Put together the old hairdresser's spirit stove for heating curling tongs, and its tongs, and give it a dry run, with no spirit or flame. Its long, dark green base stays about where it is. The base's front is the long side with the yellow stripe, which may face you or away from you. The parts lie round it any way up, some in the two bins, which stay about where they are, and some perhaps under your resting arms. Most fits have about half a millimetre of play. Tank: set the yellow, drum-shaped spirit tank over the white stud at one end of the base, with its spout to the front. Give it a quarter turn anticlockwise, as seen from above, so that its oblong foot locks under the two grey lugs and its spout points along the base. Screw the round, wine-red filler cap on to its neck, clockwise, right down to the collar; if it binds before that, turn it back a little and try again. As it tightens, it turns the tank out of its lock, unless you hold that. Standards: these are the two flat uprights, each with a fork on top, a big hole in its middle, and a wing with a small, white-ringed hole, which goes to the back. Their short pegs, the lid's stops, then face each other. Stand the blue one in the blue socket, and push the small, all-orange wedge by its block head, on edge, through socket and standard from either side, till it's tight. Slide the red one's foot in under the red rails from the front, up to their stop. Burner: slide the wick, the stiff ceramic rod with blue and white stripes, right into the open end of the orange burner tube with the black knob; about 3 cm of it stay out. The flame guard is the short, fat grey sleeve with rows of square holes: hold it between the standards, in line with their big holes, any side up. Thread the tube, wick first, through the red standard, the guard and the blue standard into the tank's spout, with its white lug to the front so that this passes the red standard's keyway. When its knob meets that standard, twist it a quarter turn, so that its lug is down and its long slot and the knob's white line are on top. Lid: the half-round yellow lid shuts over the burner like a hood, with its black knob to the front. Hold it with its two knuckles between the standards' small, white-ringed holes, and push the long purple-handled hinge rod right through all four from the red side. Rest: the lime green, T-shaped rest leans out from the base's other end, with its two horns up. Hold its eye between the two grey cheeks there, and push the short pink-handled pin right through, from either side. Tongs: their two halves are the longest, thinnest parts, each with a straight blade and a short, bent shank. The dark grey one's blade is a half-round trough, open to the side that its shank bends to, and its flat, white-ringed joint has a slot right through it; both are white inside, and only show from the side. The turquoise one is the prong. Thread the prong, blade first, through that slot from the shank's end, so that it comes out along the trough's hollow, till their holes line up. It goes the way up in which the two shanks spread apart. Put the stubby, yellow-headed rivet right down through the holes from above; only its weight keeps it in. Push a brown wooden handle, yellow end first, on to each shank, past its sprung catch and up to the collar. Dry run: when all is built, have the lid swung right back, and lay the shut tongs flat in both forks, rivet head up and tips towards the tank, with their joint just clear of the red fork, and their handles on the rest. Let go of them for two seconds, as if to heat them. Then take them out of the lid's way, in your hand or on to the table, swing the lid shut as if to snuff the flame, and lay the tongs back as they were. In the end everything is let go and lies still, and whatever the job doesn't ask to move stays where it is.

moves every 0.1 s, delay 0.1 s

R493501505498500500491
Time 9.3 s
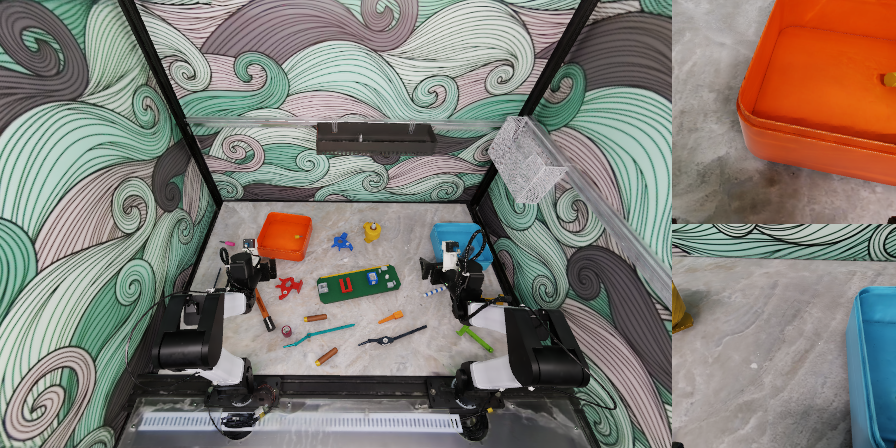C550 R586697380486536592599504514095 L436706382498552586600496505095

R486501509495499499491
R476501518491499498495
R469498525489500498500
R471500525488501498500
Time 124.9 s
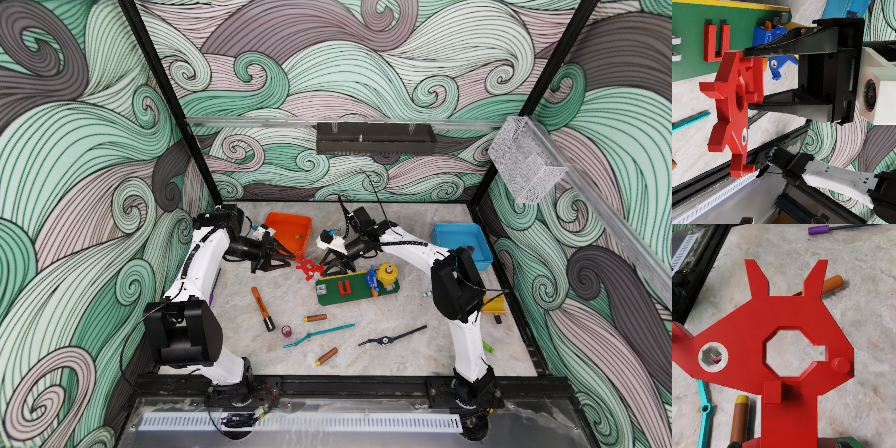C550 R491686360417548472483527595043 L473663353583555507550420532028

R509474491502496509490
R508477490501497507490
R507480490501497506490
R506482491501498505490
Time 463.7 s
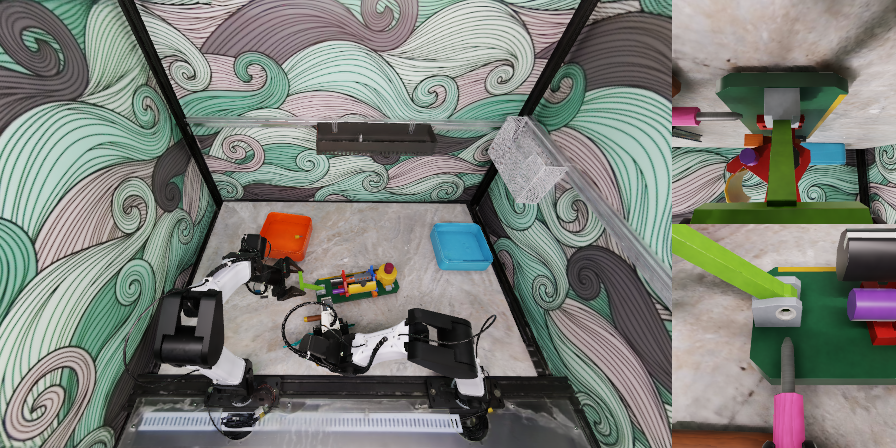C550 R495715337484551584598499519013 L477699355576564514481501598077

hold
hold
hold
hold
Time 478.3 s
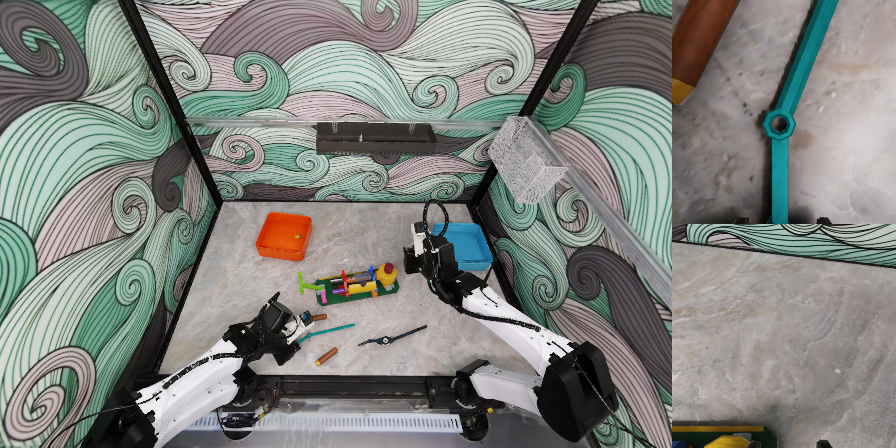C550 R559675374484551584598500519027 L473720316539589524558496419032

L507504507503498498500
L505503505502498499500
L504502505502498498500
L503502504
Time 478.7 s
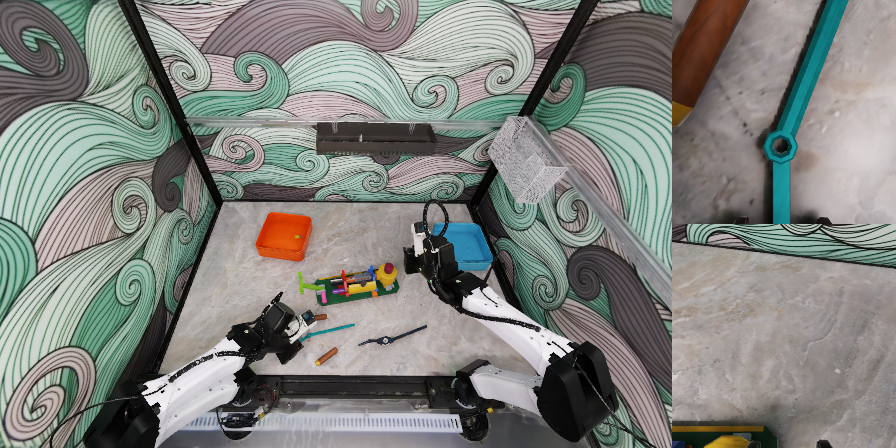C550 R559675374484551584598500519027 L475721317540588525558497419032

L502501504502499499500
L501499503502500499500
hold
hold
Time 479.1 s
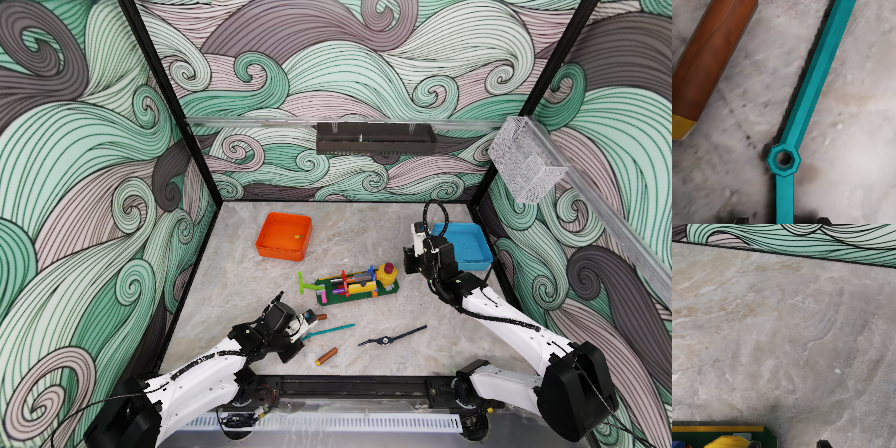C550 R559675374484551584598500519027 L476721318541587527558498419032

hold
hold
L500500500501500500468
L500500500500500500468
L500500500500499500488
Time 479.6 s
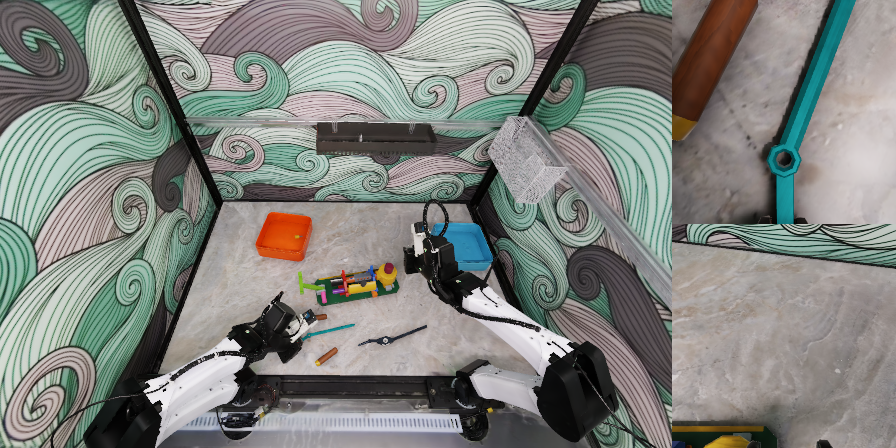C550 R559675374484551584598500519027 L476721318542587528558498418010

L499502498499499501494
L499501499499499501494
L500500499499499500494
hold
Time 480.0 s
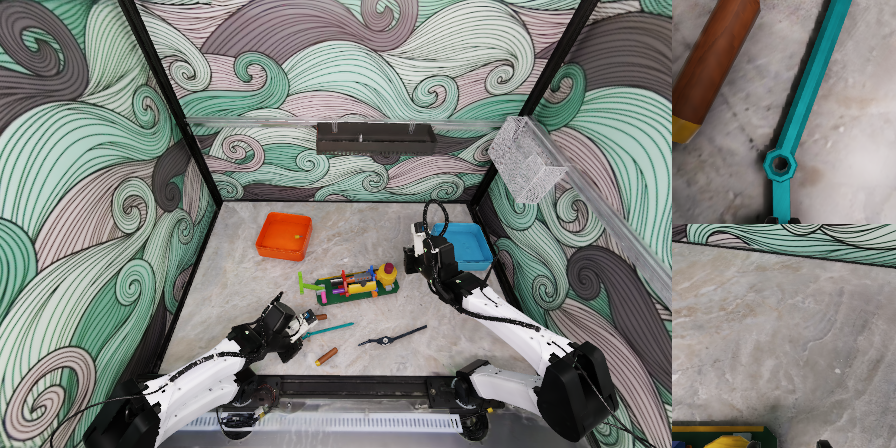C550 R559675374484551584598500519027 L476721318542586528558499418007

hold
hold
hold
R501501498498502501505 L500497499
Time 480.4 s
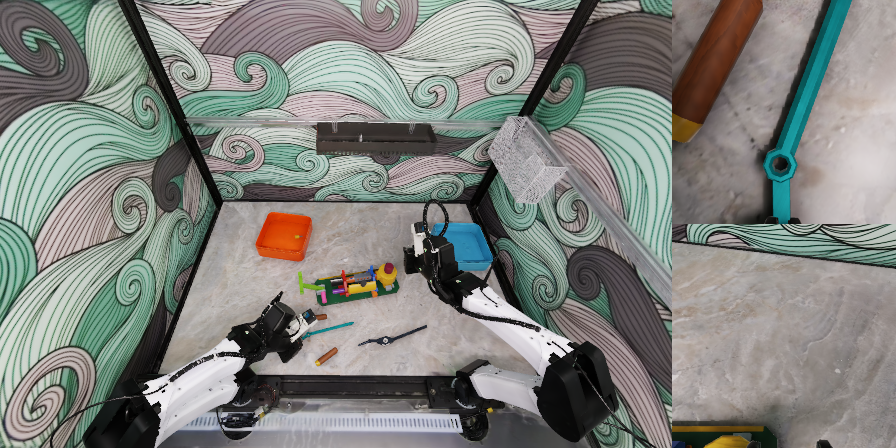C550 R559675374484551584598500519027 L476721318541586528559498419007

R501502495496503502505 L500495499
R503505490492508504500 L500489499
R504505486488512507500 L500483500
R506505482486515509500 L502480502
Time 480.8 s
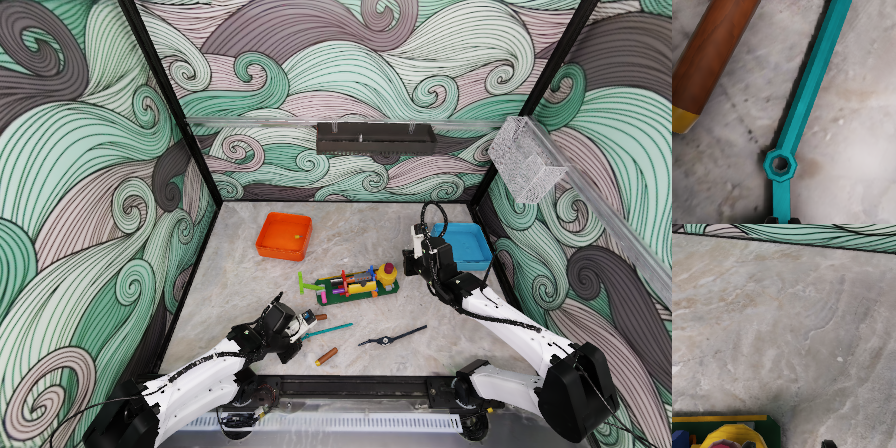C550 R559676372485555582599503516031 L475721317540588527559498419007

R508507480484518510500 L503479503
R510511477482519510500 L503485503
R511514476480520509500 L502489503
R511515475479521509500 L502492503
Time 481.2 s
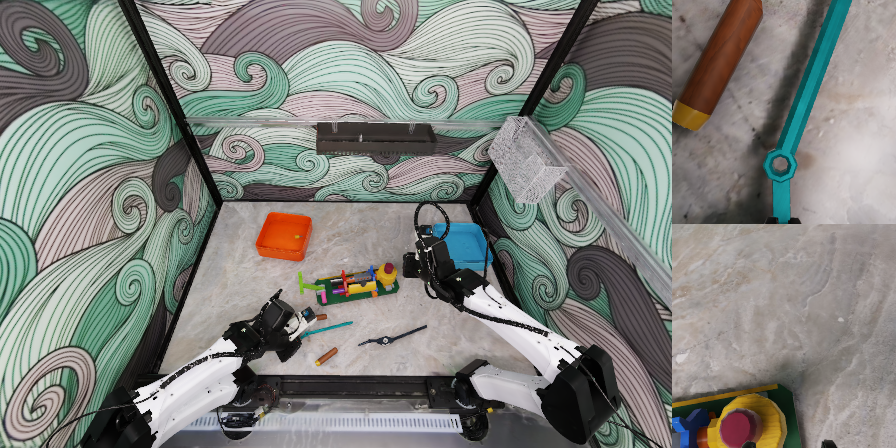C550 R559677367490565575599514502031 L475717317540588526559498419007

R511516474479521509500 L503492504503501498494
R511519473478521509500 L505491505503501498494
R511522472477520508500 L505491506503501498494
R510522472477520508500 L505492505503501498494
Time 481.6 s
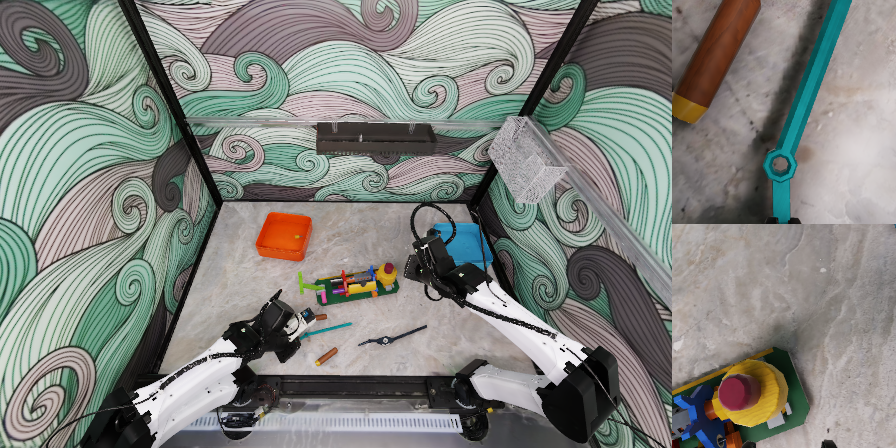C550 R561679360495576565595523481031 L475716317540588526559498419007

R508521471477519509500 L503494504
R507520471477519510500 L502497502
R506520470476519510500 L502498502
R506520470476519510500 L501499501
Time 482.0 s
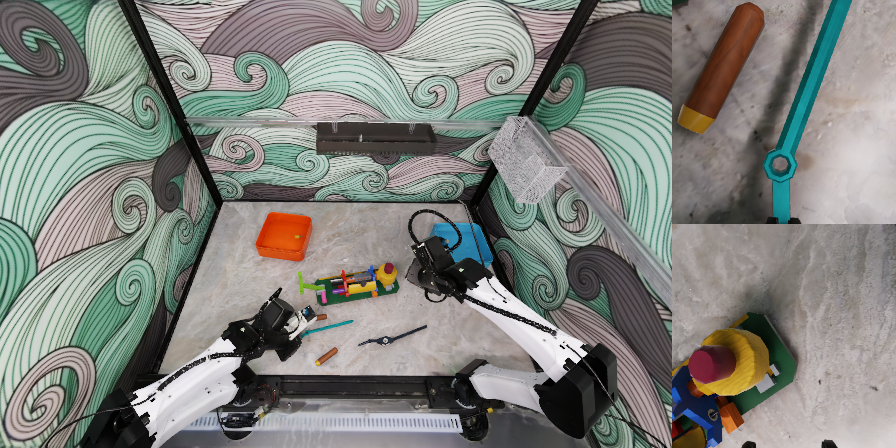C550 R563682354497585552588527460031 L476715318541587527559498419007

R506519469476519510500 L501499501
R507519468475519510500
R507518468475519510500
R506517468475518510500
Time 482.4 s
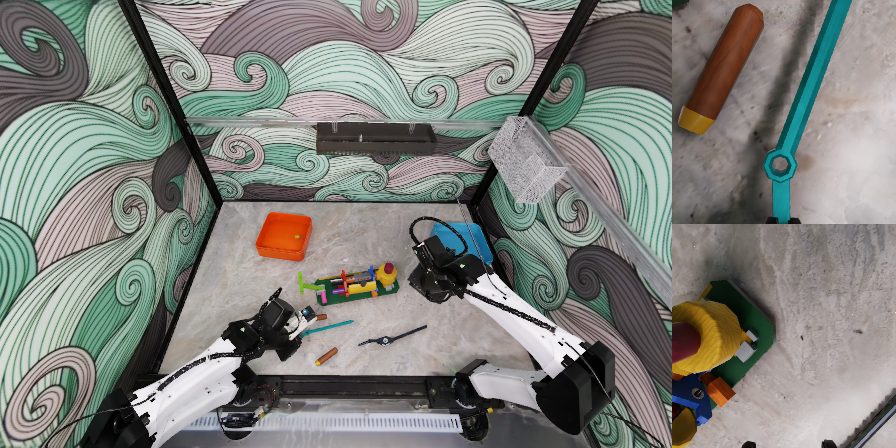C550 R564685347495593536576527441031 L476715318541587527558498419007

R505517467475518509500
R504516467475518510500
R504516466475518510500
R505516466475518510500
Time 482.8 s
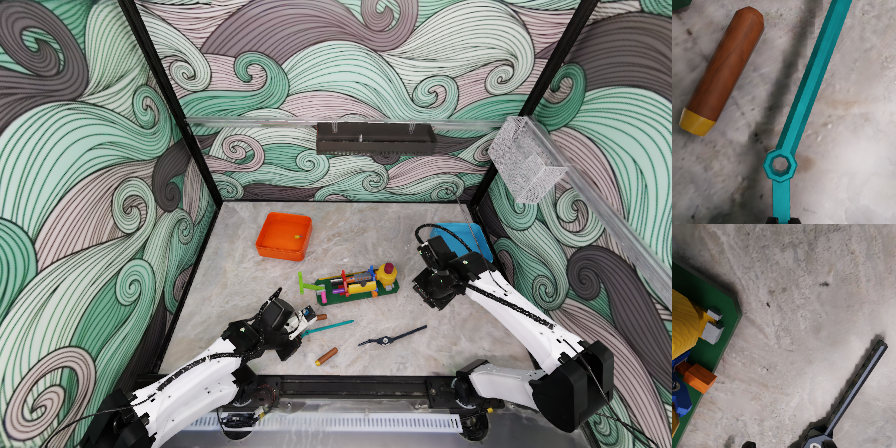C550 R565688340489597521562523425031 L476715318541587528558499419007

R504516466475516508500
R504516468477513507500
R503516470479511505500
R504516472480509504500
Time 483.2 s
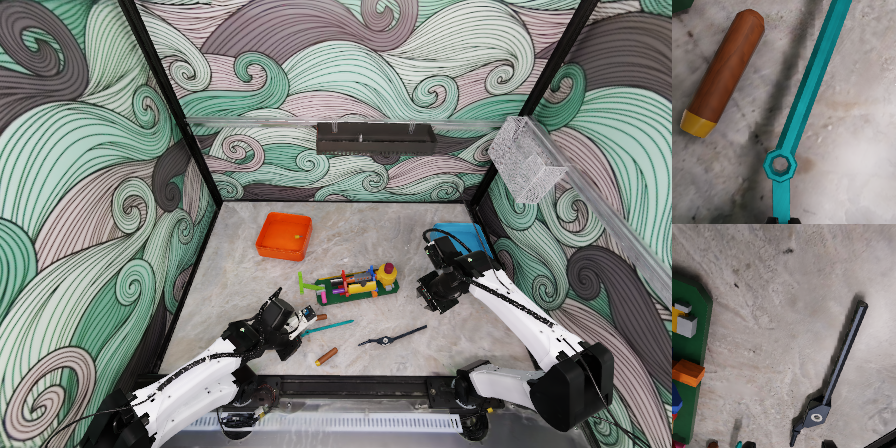C550 R566690336482598511548519414031 L476715318541587528558499419007

R504515473481508504500
R504514474482508504500
R503513476483506503500
R503512476484506503500
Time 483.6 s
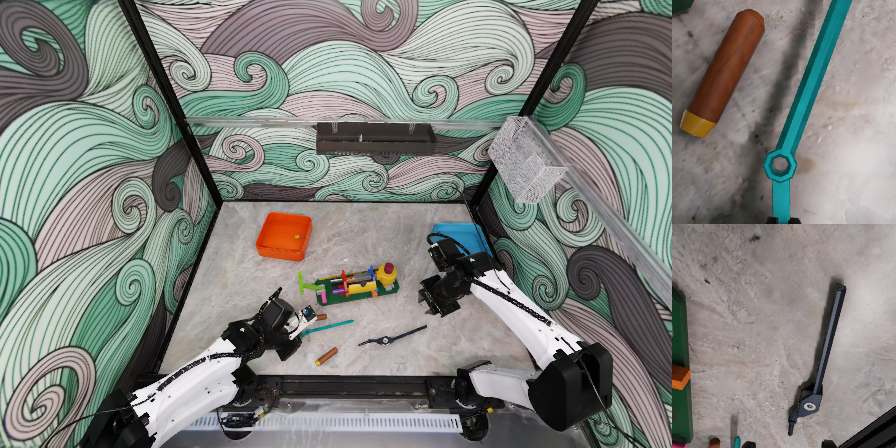C550 R566691333478597505541514410031 L476715318541587528558499419007

R503511476484506503500
R504511477485505502500
R503509479486504501500
R503508481488502500500
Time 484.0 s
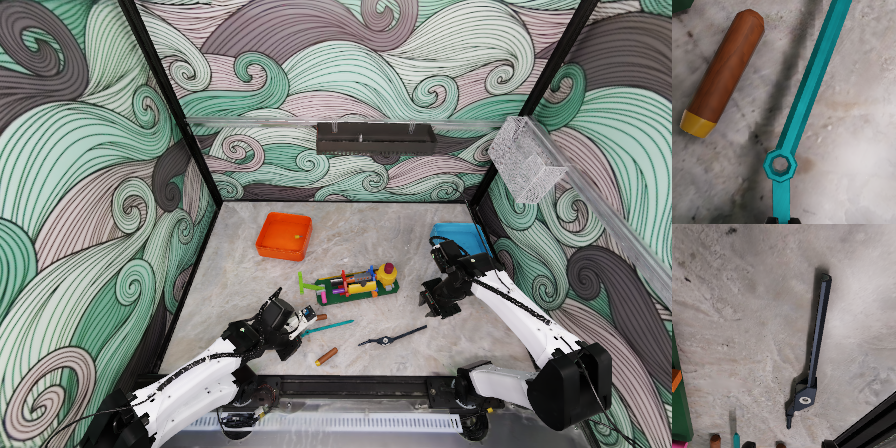C550 R566692331475597501537511408031 L476715318541587528558499419007

R503508482488502500500
R503508482489502499500
R503508482489502499500
R503507484490501499500
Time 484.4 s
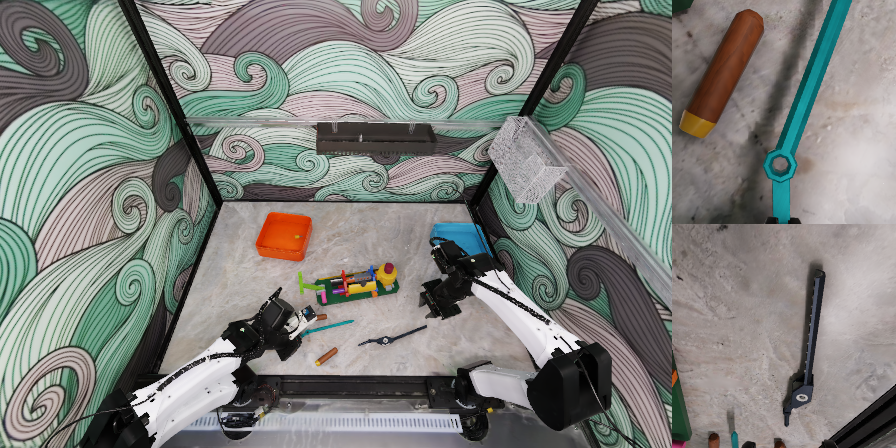C550 R566693329475597499536508407031 L476715318541587528558499419007

R502505489493501499500
R502503494496501500500
R501501497
hold
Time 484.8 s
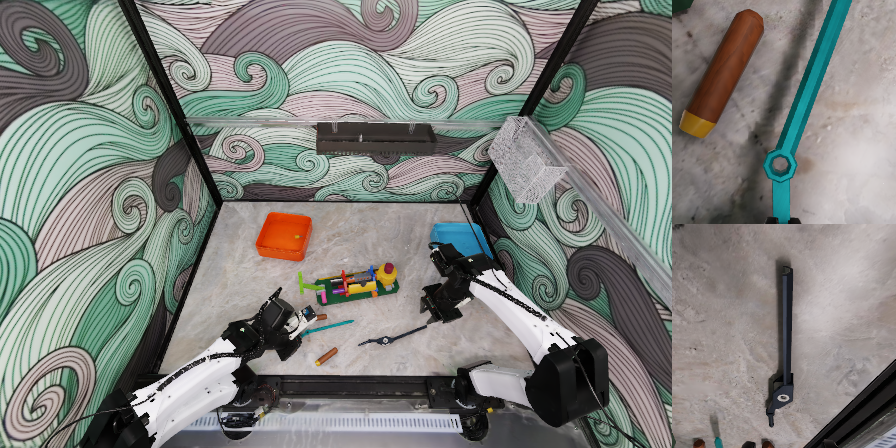C550 R567694326475597492534501406031 L476715318541587528558499419007

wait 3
R498500503501499500500
R497501504
R495507503502498500500
R494512503
R491524502
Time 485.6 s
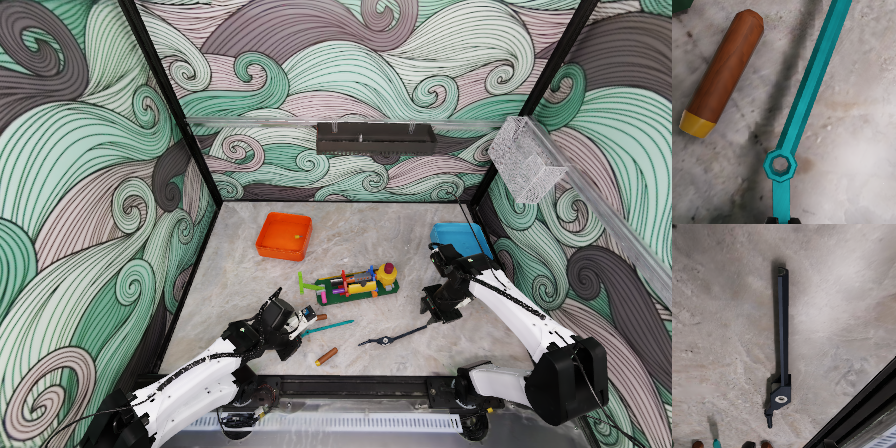C550 R567696326475596491534500406031 L476715318541587528558499419007

R489532503
R487538505503500501500
R485537508504500501500
R487525512505500502500
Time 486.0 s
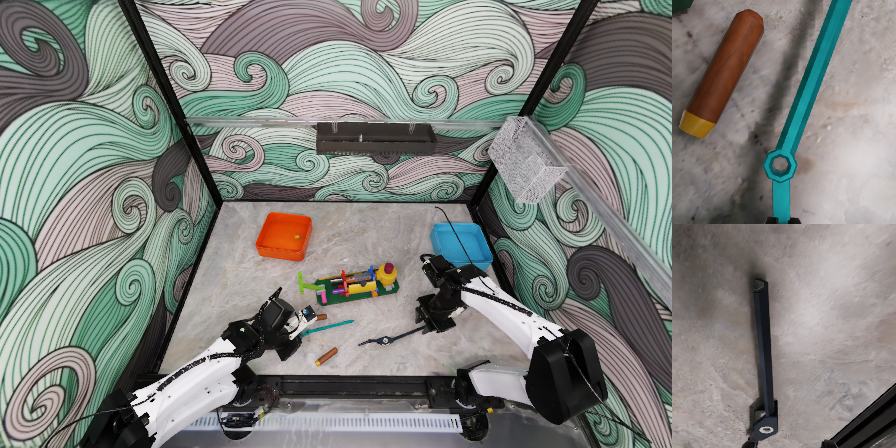C550 R565706322477596487536496407031 L476715318541587528558499419007

R487521513506500502500
R488519512506501502500
R490517508505500501500
R491516507504500501500
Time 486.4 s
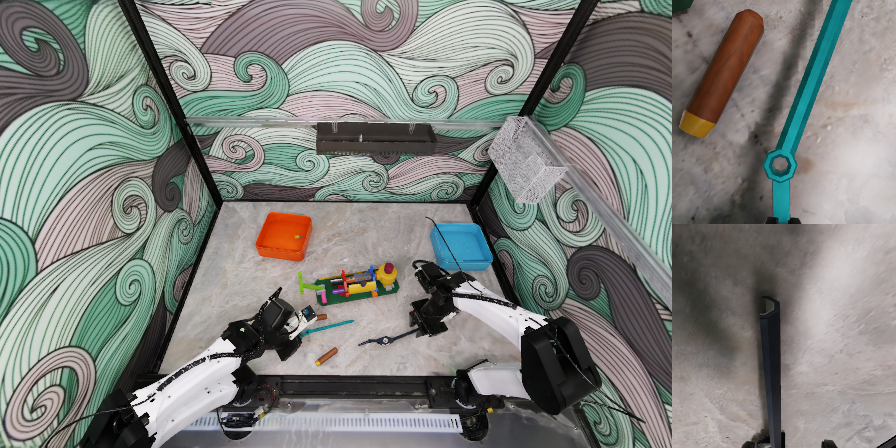C550 R563714323476596488536498407031 L476715318541587528558499419007

R492513509505500501500
R492512508504500501500
R493511507503500501500
R494509507503500501500
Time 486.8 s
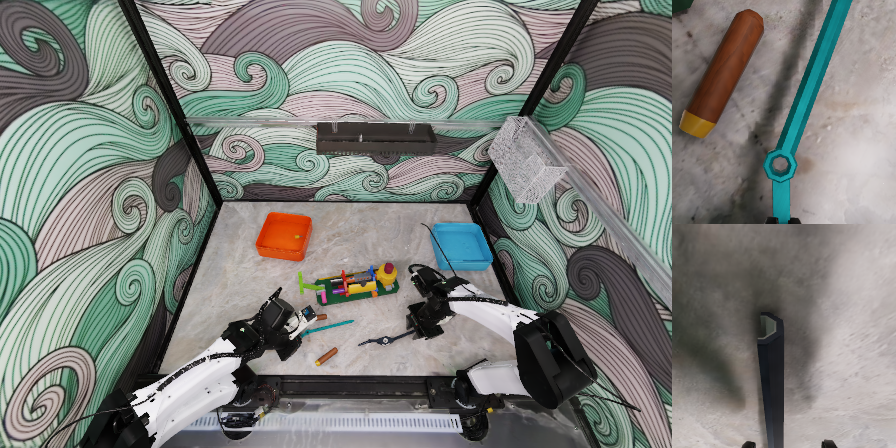C550 R561718323476596489535498406031 L476715318541587528558499419007

R494508506503500501500
R495506505503500501500
R495505505503500501500
R497503504
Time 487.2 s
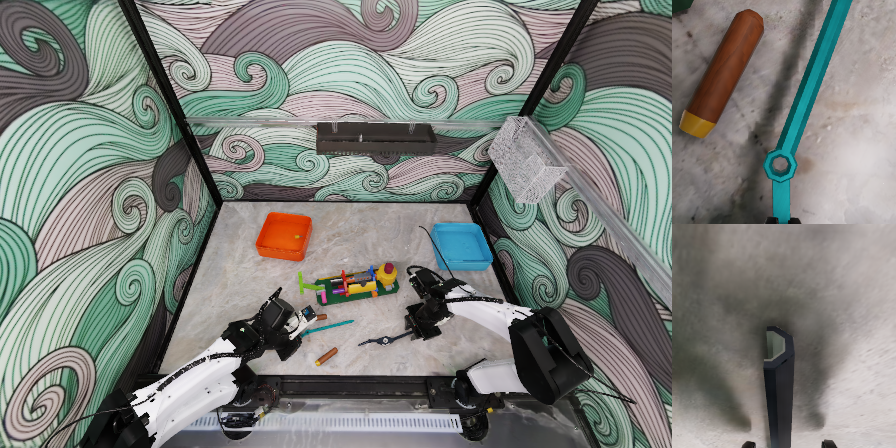C550 R561720323476596490535499406031 L476715318541587528558499419007

R499501502501500500500
R499501502
R499500502
R498500502
R498500502
R499500502
R499500502
R499500502
R499500502
R499500502
R499500502
R499500502
R499500502
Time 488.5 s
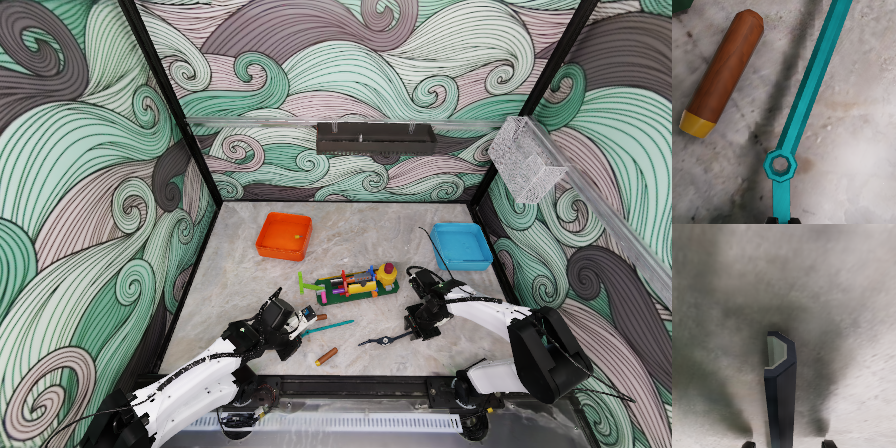C550 R560721323475596491535500406031 L476715318541587528558499419007

hold
hold
hold
R500499501501500500469
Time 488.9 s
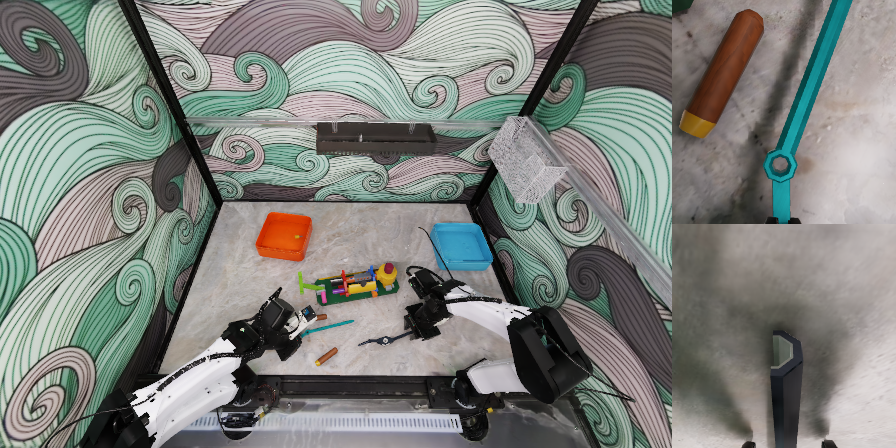C550 R560721324475596491535500406031 L476715318541587528558499419007

R500499501501500500469
R500499501500500500488
R500499500500500500494
R500499500500500500494
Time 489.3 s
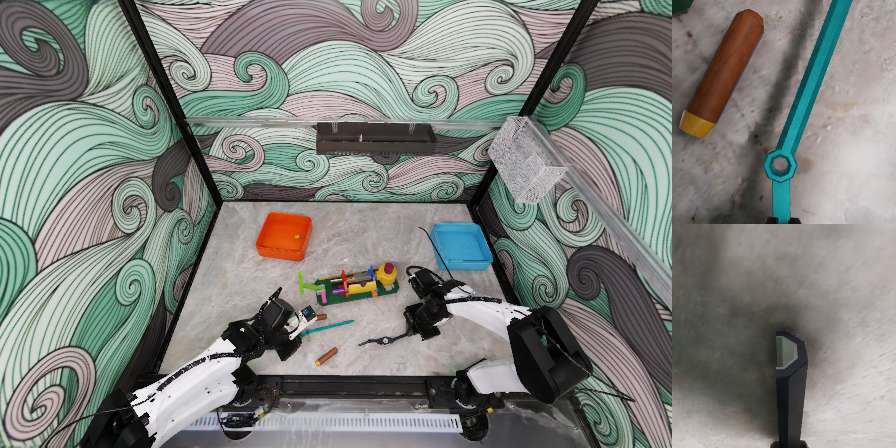C550 R560721324475596491535500406007 L476715318541587528558499419007

R500499500500500500494
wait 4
R500496500 L507497499500499500494
R500494500 L514493497500497500494
R500488503500499500494 L525488495500494500494
R500483506501498500494 L533480497501489500494
R500482506501497500494 L533477502503486499494
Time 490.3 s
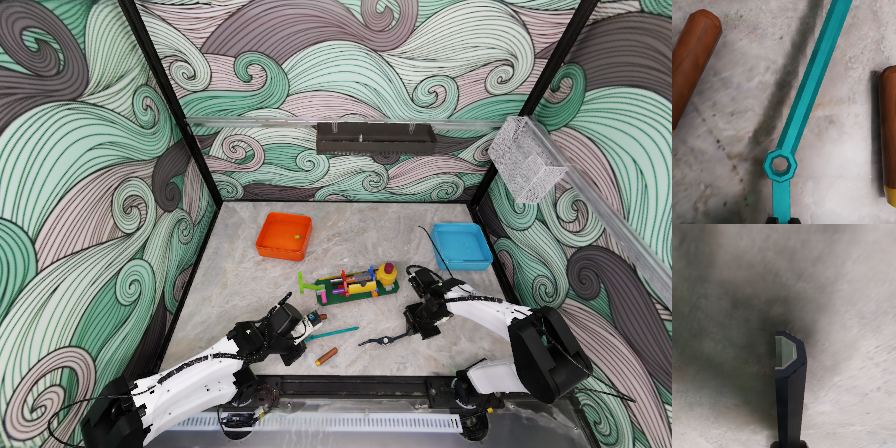C550 R560720324475596490535499406007 L481715314541588524555497417007

R500483509501494500494 L534476501503482498494
R500484511500490499494 L533478498503479498494
R499484514500488499494 L535478494503478498494
R500489515499487499494 L533479490503476498494
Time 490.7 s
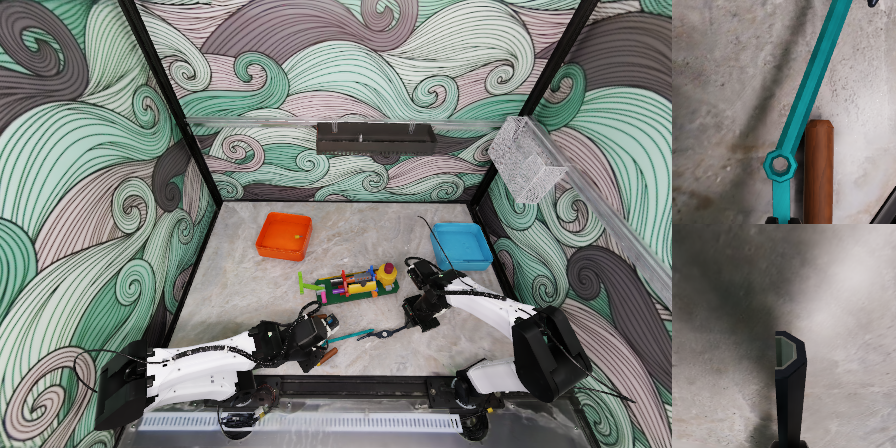C550 R558714328476597491540501408007 L493710309538589526561497421007

R500491516499486499494 L530483486503475499494
R500493516499486500494 L525487483502475500494
R501495512498488500494 L520489481503473501494
R502496507498490499494 L516491479504471501494
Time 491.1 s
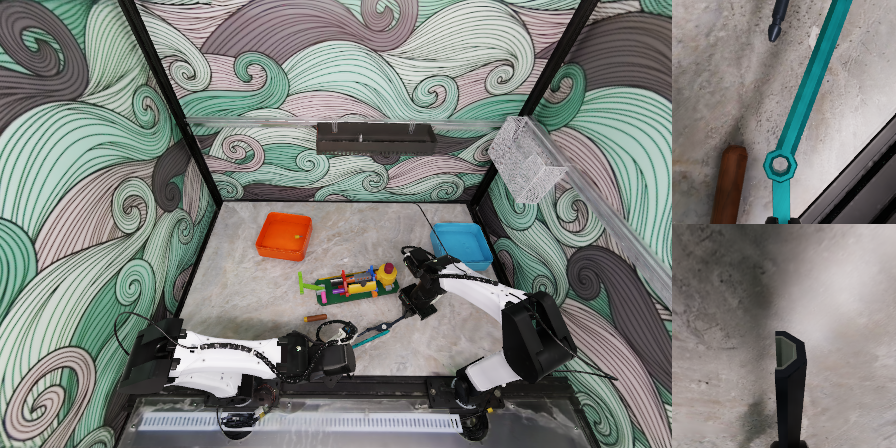C550 R557711335477597489550502414007 L505705300534589531572496431007

R503497503498492499494 L512492480504473501494
R503499501498494499494 L504498478505472501494
R503500499499496500494 L497501479505473502494
R503501499 L493503479505475503494
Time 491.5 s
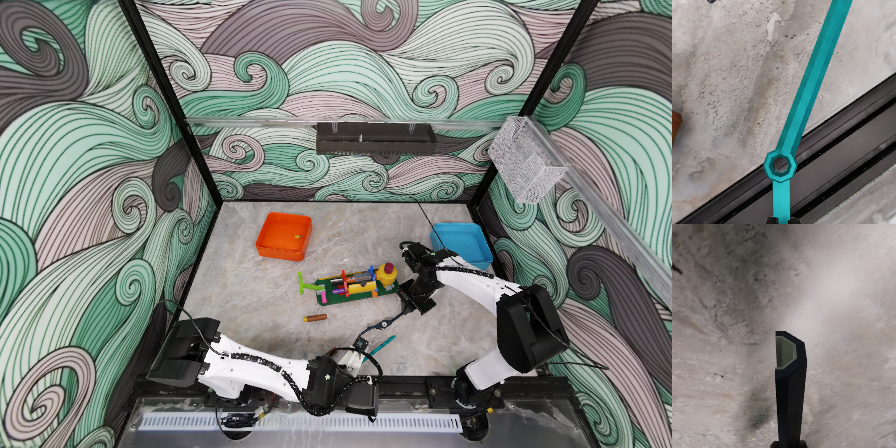C550 R557709337478597487556501417007 L512705288528589535584495447007

R503501499 L491500491506480502494
R503501499 L488501497507483502494
R503501499 L485502499507485503494
R503501499 L485504497507487504494
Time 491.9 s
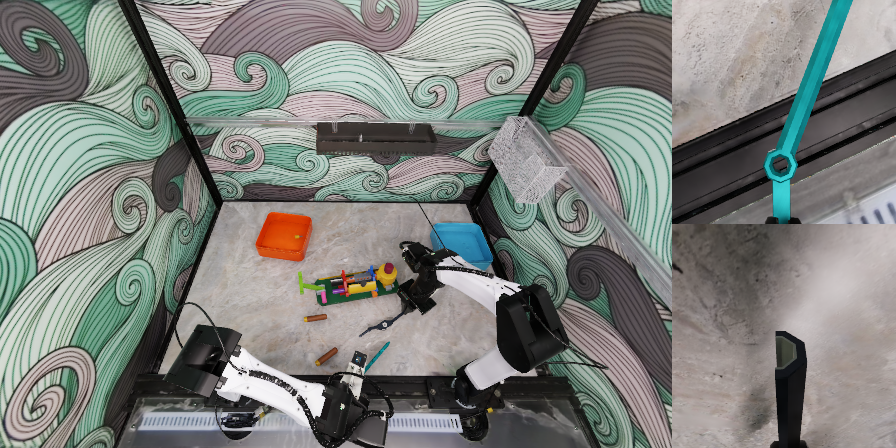C550 R557710337478597486557501418007 L513707281522590538592494461007

R502501499 L487503498507489504494
L488501502508491503494
L491500509508493503494
L493499514508495503494
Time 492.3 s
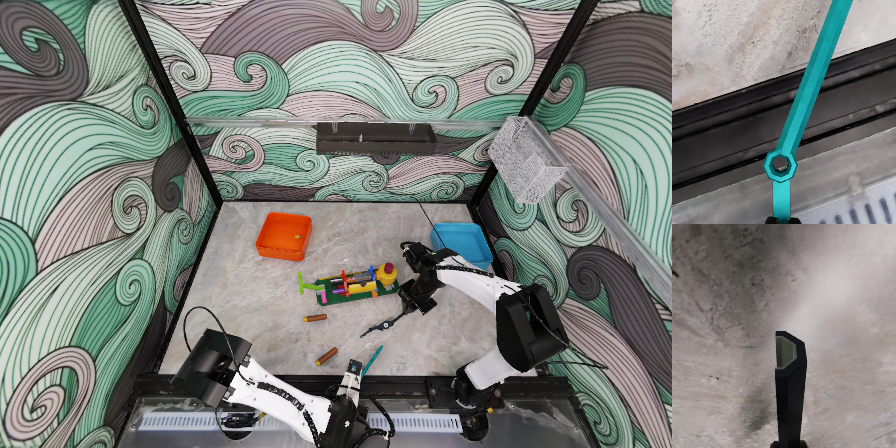C550 R557710336479597486558501418007 L511709277518590539595494469007

L495499517508496504494
L497498518508497504494
L499498520508498504494
L499497518508498503494
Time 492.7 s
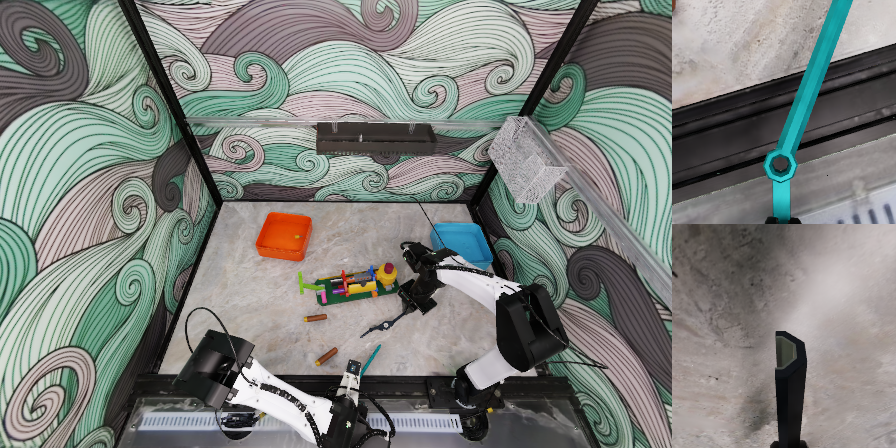C550 R557710336479597486558501418007 L511710277517590540596495472007

L498496515508499503494
L497496513508500503494
L497496513508500504494
L497496513508500504494
L496496513508500504494
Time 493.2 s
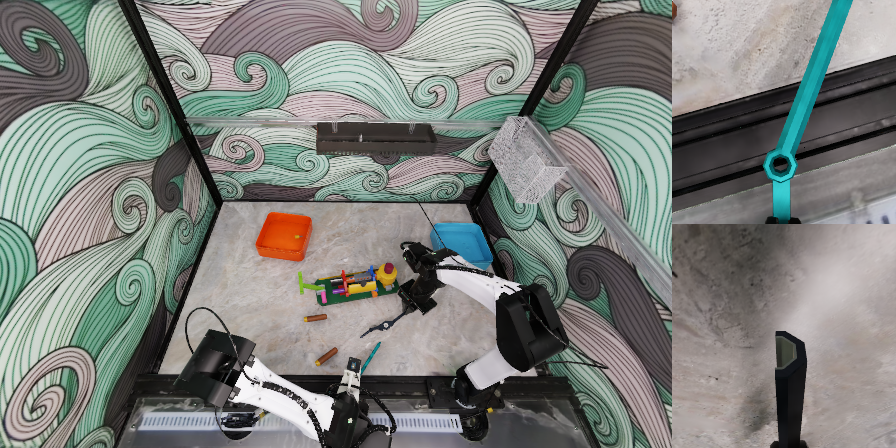C550 R557710336479597486558501418007 L512710278517590540596494473007

L495497512507500504494
L493498509505500504494
L495499506503500503494
L497499503
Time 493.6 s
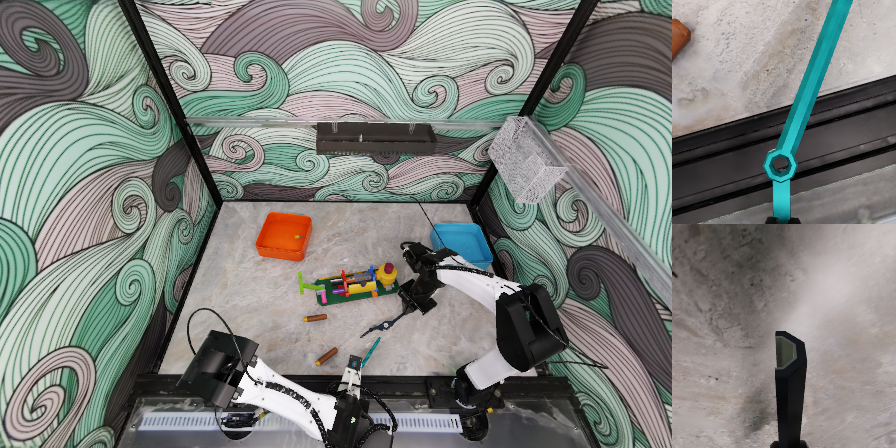C550 R557710336479597486558501418007 L511709281514588545596498473007

hold
hold
hold
hold
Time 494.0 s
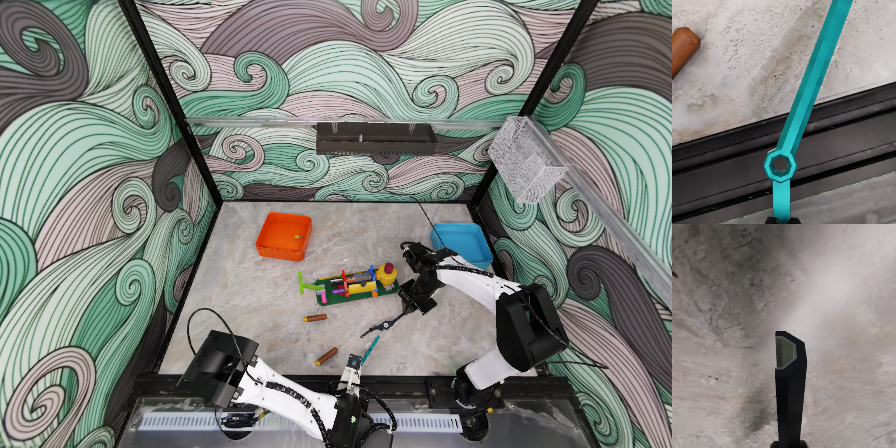C550 R557710336479597486558501418007 L511709282513588546596500473007

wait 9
L502501501
L504502503501500499494
L506503505
L507503505
L508502506502500498494
L509501506503500498494
